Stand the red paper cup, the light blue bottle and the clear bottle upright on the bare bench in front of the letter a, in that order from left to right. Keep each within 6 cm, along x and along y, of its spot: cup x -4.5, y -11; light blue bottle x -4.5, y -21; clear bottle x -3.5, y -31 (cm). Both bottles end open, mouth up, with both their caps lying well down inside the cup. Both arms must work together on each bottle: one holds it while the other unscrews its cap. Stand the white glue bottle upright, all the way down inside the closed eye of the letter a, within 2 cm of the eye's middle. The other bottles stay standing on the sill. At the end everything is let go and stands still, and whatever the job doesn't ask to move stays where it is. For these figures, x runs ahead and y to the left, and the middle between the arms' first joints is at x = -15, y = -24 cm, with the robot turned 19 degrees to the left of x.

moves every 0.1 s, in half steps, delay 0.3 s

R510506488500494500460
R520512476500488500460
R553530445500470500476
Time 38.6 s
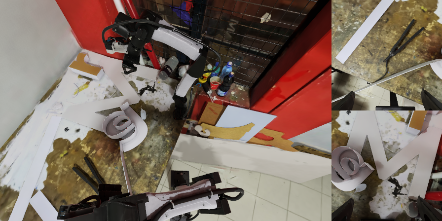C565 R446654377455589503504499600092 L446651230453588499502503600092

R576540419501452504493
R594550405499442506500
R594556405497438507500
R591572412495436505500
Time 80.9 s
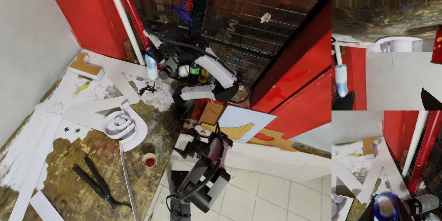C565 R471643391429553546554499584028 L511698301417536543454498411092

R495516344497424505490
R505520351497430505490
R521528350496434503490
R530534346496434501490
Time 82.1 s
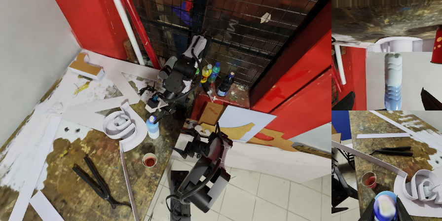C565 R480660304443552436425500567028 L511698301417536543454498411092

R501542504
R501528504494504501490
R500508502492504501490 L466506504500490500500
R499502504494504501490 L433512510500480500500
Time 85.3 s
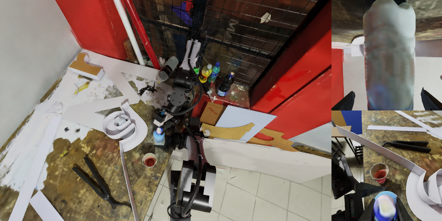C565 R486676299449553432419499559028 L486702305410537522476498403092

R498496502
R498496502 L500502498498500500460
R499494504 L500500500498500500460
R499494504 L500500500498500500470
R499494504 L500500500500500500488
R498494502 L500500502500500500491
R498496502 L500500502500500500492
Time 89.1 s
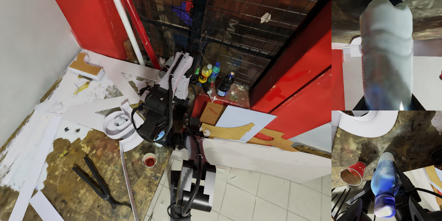C565 R487680306499600499567502574067 L486702305409536521476497403049

R498486498496508501500
R498486498498506500500
R498486498498506500500
R498486498498506500500
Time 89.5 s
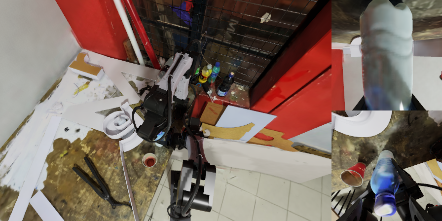C565 R488680306501600498572500569067 L486702305409536521476497403049

R498486498498506500500
R498486498498506500500
R498486498498506500500
R498486498
R498490498
R498494500
hold
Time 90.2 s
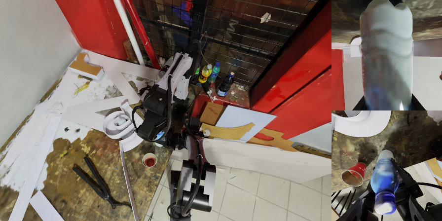C565 R488679306502600498573500568067 L486702305409536521476497403049

hold
hold
hold
R500504500498500502500
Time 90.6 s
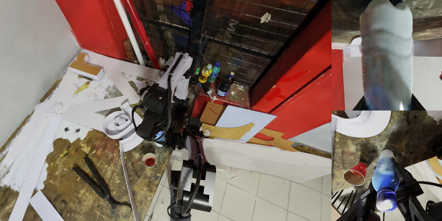C565 R488678306501600497575501567067 L486702305409536521476497403049

R500508500
R500508502
R501508504
R503508506500498502460
R501508506500498502460
R503508506500498502472
R501508504500498502489
R501508504500498502490
R501508504500498502490
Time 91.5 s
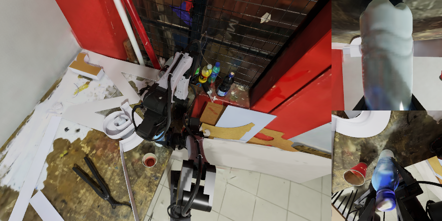C565 R488678306501600497575501567029 L486702305409537521476497403049

R501508504500498502490
R501508504501456504490
R501508504503412504490
R501508504505376505490
R501508504505356505490
R501508504505346505490
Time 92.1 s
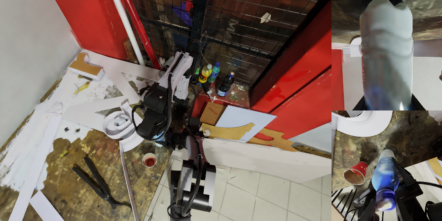C565 R488678306501600496570502572028 L486702305409537521476497403049

R500508502505342505490
R500508502505342505490
R500508502505342505490
R500508500505342505490
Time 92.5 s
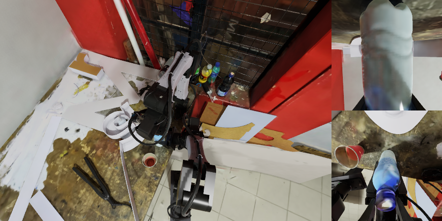C565 R487678304501600498513502599028 L486702305409537521476497403049

R500508500505340503490
R500512500507340503490
R500514498509338502490
R502518498511338502490
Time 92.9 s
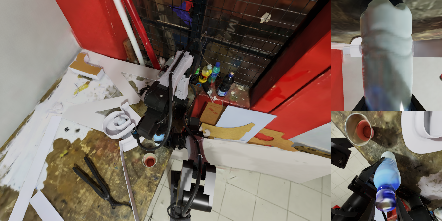C565 R487677302499600498443501582028 L486702305409537521476497403049

R502518498511340502490
R502514498509384502490
R502510498506426501490
R502498498500460502490
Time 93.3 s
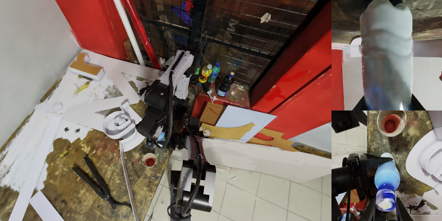C565 R488677301496600498402497521028 L486702305409537521476497403049

R501486496496476503490
R501474494491486506490
R501462492487490506490
R490460469485502507490
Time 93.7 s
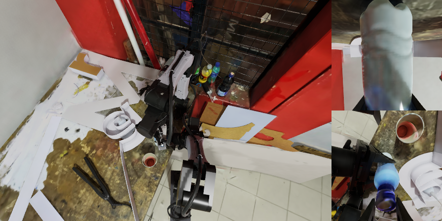C565 R489676301495600497401495485028 L486702305409537521476497403049

R482460446483512505490
R468474414484526503490
R463498399491538496490
R461518397497546493490
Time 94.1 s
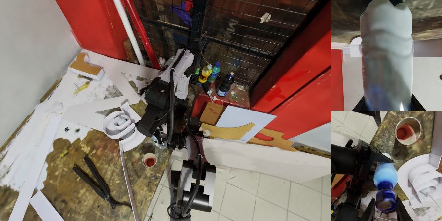C565 R489673299493600494402493483028 L486702305409537521476497403049

R465528401497548493490
R472554418501546492490
R479578431502544491490
R489590453505534493490
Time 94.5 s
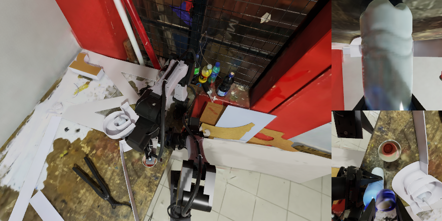C565 R481674284493599492400493502028 L486702305409537521476497403049

R499598474507524493490
R507598493509514492490
R510596500507508495490
R513574502507504495490
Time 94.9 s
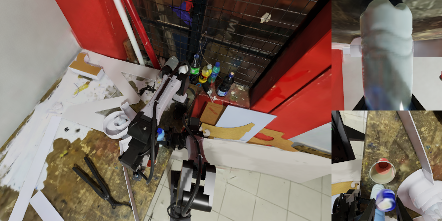C565 R475686273494600492403496522028 L486702305409537521476497403049

R513552506506500497490
R510528500
R511516502
R510506498
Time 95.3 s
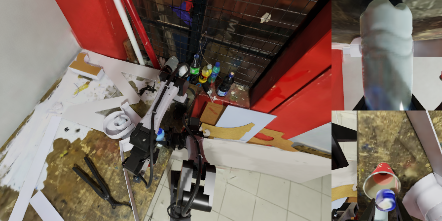C565 R475699273495600495404497527028 L486702305409537521476497403049

R509504496
R509504496
R509506496
R509504496
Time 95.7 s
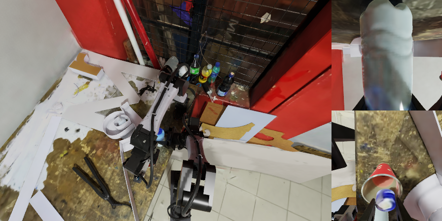C565 R475701273495600496404497527028 L486702305409537521476497403049

R509504496
R509504496
R510504498
R510506498
R508504499
R506504499
R506504499
R506504499
R506504499
R506504499
R506504499
R504504499
R502504500
hold
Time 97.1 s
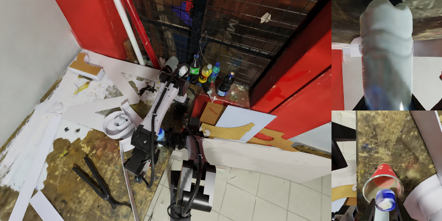C565 R475702273495600495404497527028 L486702305409537521476497403049

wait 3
R502508502 L500502498
R502514502
R504524501 L500504500
R504528501 L500504500
R502532502 L500506500
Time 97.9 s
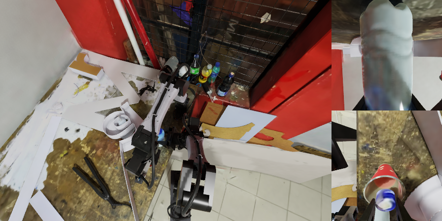C565 R476703273496600496404497526028 L486702305409537521476497403049

R503532504 L500506500
R500524502 L502508500
R501520504 L502510500
R500512500 L500510500
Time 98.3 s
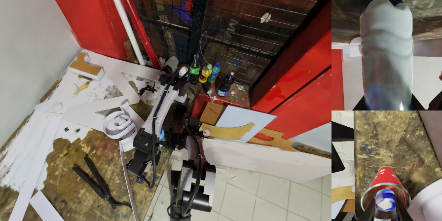C565 R476708273495600495404497526028 L486702305409536521476497403049

R500508502 L500510500
R500504500502500498514 L502510500500500498540
R500504500502500498507 L502510500500500498540
R500504500 L502508500499500496526
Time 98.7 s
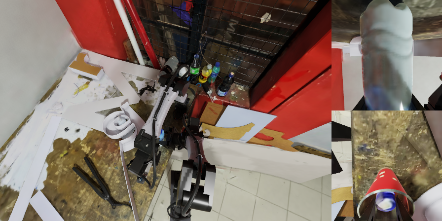C565 R476710273495600495404497526028 L486702305409535521477498403049

L502506500499500496505
L502506500
L502506502
L502506502
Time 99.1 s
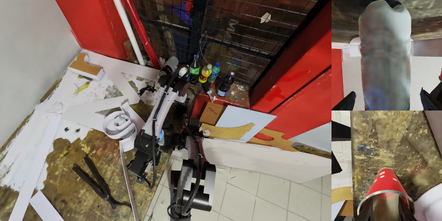C565 R476710273496600496404497526035 L486703305409535521477497403090

L502506502
R500482500 L526500495500508498500
R500464498 L551492490500514498500
R492428499496506503500 L565486490503518495500
R484398501491514506500 L569478497515516493500
R464394525485536509500 L568472504521514492500
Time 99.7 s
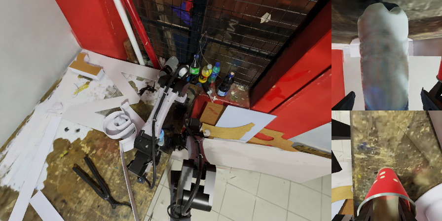C565 R477710274497600498404498526035 L488703303409536522474493404091

R444398549482558512500 L570470505524512489500
R430400572480574514500 L574472503524512487500
R429404578479580516500 L577476500522514486500
R431412588481586516500 L554488504520506486500
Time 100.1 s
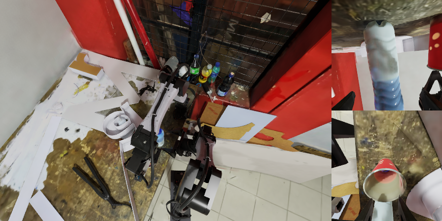C565 R475701277498600499406498535035 L498700300412535531462487408091

R431422600485590515500 L530496507517498485500
R434436624490590514540 L513500506512494488500
R435448644494586511540 L511500504506496491500
R448460666498584511535 L511498504505498493500
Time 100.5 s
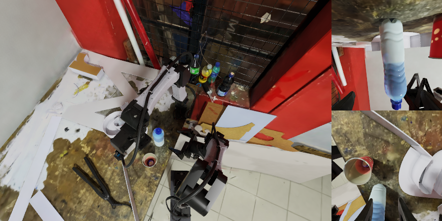C565 R463688290492599492428500569035 L507697299415534541454492412091

R458468679500580510518 L511498506503498493500
R482474686502580510508 L511498506503498493500
R499478689504580509500 L511500506503500493500
R520484681506578509500 L509500504503500493500
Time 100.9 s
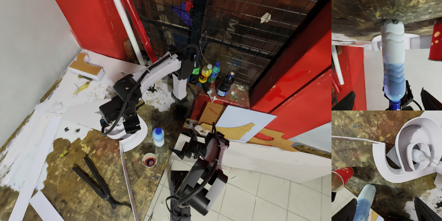C565 R451681314486599494467501594087 L508697299415534541455495411091

R534488673506576509500 L509500504503500493500
R557494664506580509500 L509500504503500493500
R573498663507584507500 L509500504503500493500
R587502651507586507500 L509500504503500493500
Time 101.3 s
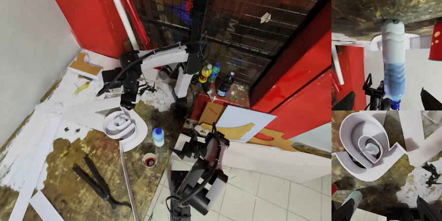C565 R450679346484599501512501599091 L508697299415534541455496411091

R593506637509586504500 L509498504503500493500
R582510621507584503500 L507496505
R568512613506586501500 L505496503
R559514607504586499500 L502496502
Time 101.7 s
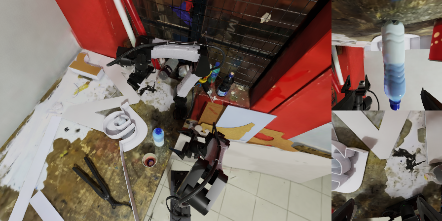C565 R462679374485598509556501583091 L508697299416535541455496411091

R554514606504586497500 L503496504
R556518604504586497500 L503496504
R559520601502586498500 L502496502
R572518594504588497500 L502496502
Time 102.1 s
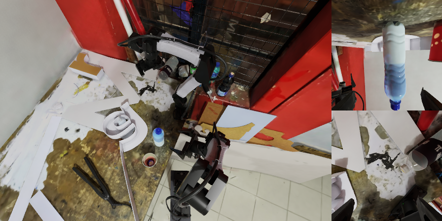C565 R474681393491599514588501547091 L508697300416536541455496411091

R582518591504588497500 L502496502
R578522579504578497500 L502496502
R574526570503568495500 L502496502
R553542555503548495500 L503496504
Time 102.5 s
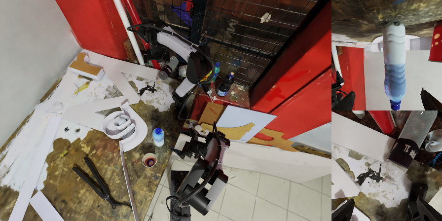C565 R485685410500599514600500501091 L508697300416536541455497411091

R535556546503530495500 L503496504
R522552529503516493500
R517542517503508493500
R516522509503506495500
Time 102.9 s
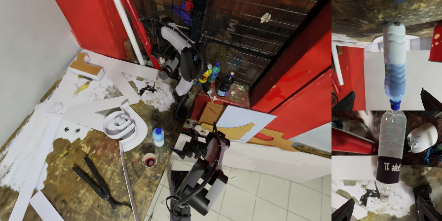C565 R495690421504599513594501467091 L509697300416536541455497411091

R518508507505504495500
R515502505505504495500
R513502504505502495500
R515502503505502495500
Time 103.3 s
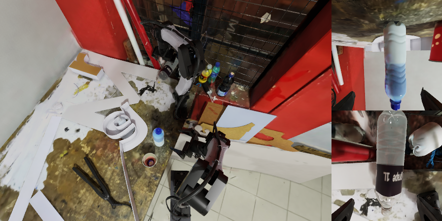C565 R496697424505599512593500464091 L509697300416536541455497411091

R515502503505504495500
R513500504505502495500
R513500504505502495500
R513500504505504495500
R513500504505502495500
R513500506505502495500
R513500506505502495500
R513500504505502495500
R513500504505502495500
R513500506505502495500
R513500506505502495500
R513500504505502495500
R513500504505502495500
R513500504505502495500
R513500504505502495500
R513500504505502495500
R513498504505502495500
R511496504
R507496503
R504496501
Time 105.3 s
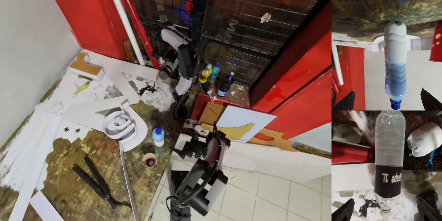C565 R497697424506599512593499463091 L509697300416536541455498411091

R504496501
R502496502
R503506504
R505518505
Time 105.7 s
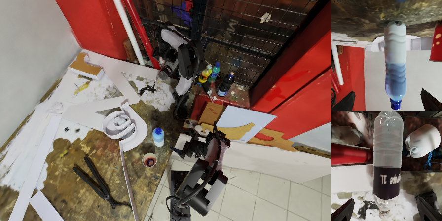C565 R498697424507599513593498463091 L509697300416536541455498411091

R507542507502504500500
R510558508
R512574508498504498500
R512584508495504497500
R513580506495502497500
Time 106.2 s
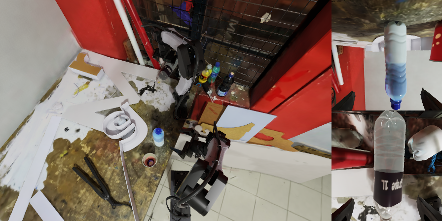C565 R497702426506599515592500462091 L509697300416536541455498411091

R511572504
R511556502
R508550501
R508536501
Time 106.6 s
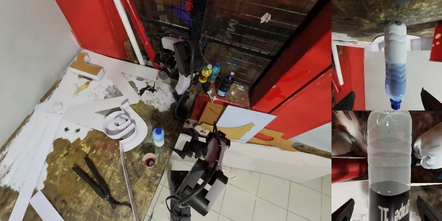C565 R499715428507599515591500459091 L509697300416536541455498411091

R506528499
R504516499
R504508499
R502504500498498498461
